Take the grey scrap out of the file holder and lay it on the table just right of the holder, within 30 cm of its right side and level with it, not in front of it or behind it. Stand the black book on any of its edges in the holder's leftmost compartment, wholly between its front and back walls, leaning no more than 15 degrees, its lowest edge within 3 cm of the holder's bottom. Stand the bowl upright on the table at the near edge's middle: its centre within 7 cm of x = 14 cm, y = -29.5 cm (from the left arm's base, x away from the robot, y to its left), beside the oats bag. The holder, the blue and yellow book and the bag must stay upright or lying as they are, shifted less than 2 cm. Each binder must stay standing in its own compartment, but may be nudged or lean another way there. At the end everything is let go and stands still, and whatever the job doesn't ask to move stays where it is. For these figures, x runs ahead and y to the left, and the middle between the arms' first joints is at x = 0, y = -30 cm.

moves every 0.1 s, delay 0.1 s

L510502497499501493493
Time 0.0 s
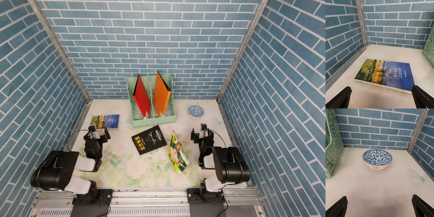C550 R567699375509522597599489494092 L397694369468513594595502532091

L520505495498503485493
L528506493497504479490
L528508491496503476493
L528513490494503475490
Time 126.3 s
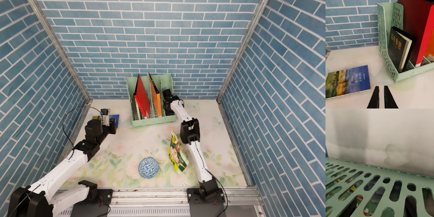C550 R513721428496591542517542411065 L428670372510535593599501489008

R499502498
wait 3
R499499502501500500500
R499498505503500500500
R498495507504500501500
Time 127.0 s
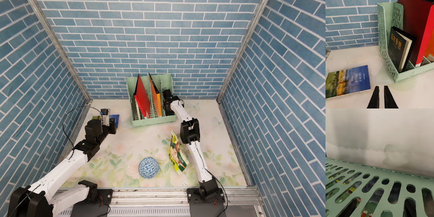C550 R513722429496591542517542411065 L428670372510535593599501489008

R498493509505500501500
R499490508505500501500
R499487509506500500500
R499482509506500500495
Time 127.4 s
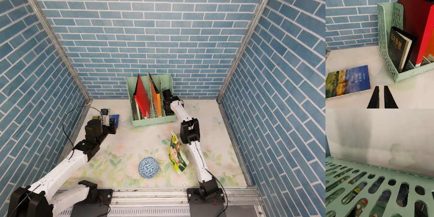C550 R513721430495589545517545412065 L428670372510535593599501489008

R499478509507501501495
R499473510508501501494
R499469512509501501500
R499463513510501501495
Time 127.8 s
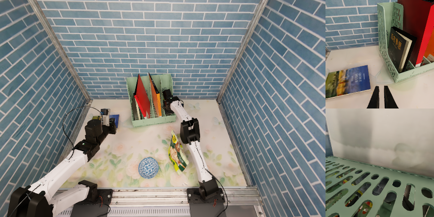C550 R512721431495588547517547413058 L428670372510535593599501489008

R500459514511501501500
R499455516513501502495
R499453517514501502500
R499451518515501502500
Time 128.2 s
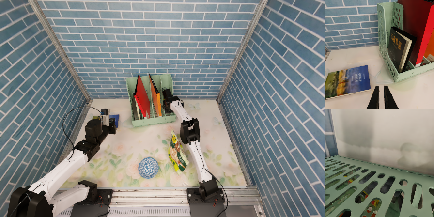C550 R512720433494587549516549415052 L428670372510535593599501489008

R499450518515501502500
R499451518515501502500
R499453518514501502500
R499457515512501501500
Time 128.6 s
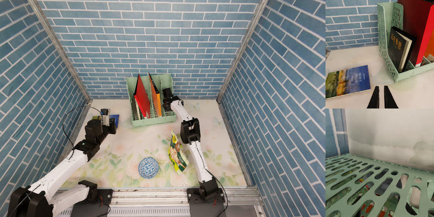C550 R511717436493584554516555418051 L428670372510535593599501489008

R500459512511501501500
R500462510510501501500
R501467508508501501500
R501466507507501501500
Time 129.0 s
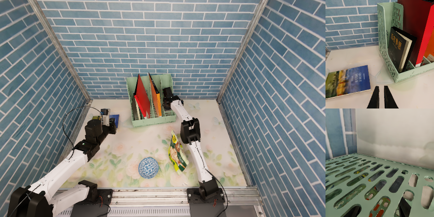C550 R511715437493582557516558420051 L428670372510535593599501489008

R501465507508501501500
R500467506507501501500
R501475504505500501500
R500488502
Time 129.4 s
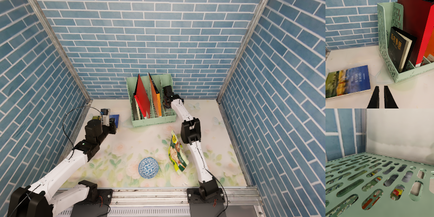C550 R511708439493579561515562423051 L428670372510535593599501489008

hold
R500503500
R500504500
R500503500
R500504500
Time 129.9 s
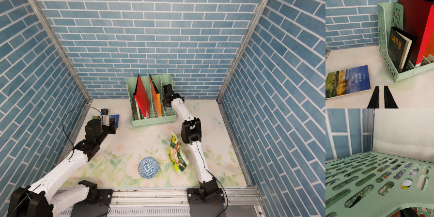C550 R511706439492577563515563424051 L428670372510535593599501489008

R500504500
R500504500
R500504500
R500504500
R500503500
R500503499
R500503499
R500503499
R499503499
R499503499
R499503499
R500509493496501499495
R502514487492501498495
R503523482489501496493
R504528479487502496495
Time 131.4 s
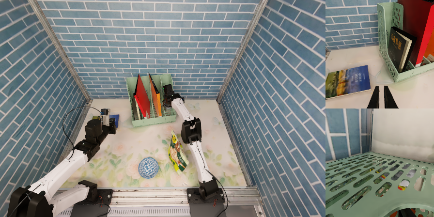C550 R512707438493579561515561422045 L428670372510535593599501489008

R504525484489502496500
R504528486490503496500
R504529488490503496500
R504530488491503496500
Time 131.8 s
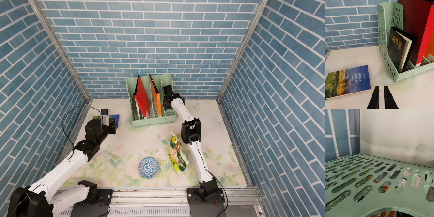C550 R513710435495583555516555418042 L428670372510535593599501489008

R503527491493503497495
R503525493494503497495
R503525495495503497500
R502524495495502497500
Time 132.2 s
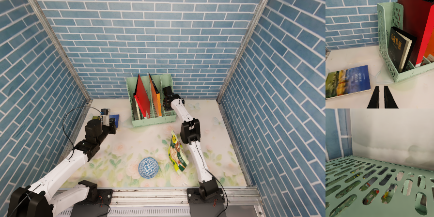C550 R513714434496585552516552416037 L428670372510535593599501489008

R502522497497502497500
R502519500498502497500
R502517501499503497500
R502517501499503497500
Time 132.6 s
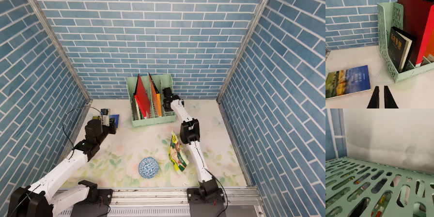C550 R513717434497586551516551415037 L428670372510535593599501489008

R502515499499502497500
R502512500499502498500
R502511499499502498500
R502510499499502498500
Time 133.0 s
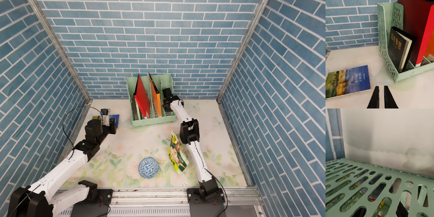C550 R513718434498586551516551415037 L428670372510535593599501489008

R502510499499502498500
R502510498498502498500
R502510498498502498500
R502509498498502498500
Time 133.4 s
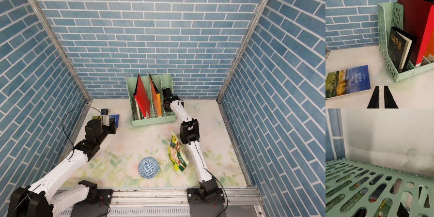C550 R513719435498586551516551415037 L428670372510535593599501489008

R501506497
R501501497
R500498498
R500498499
